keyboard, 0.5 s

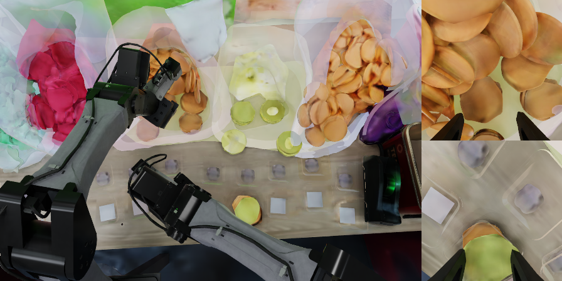R -96 717 62, -23 95 20, 66 0 75, 52. L -127 707 290, 23 91 33, 81 1 -58, 63. Camera 761, -1 96 27, 100 1 0

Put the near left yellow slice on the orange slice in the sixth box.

R> x5
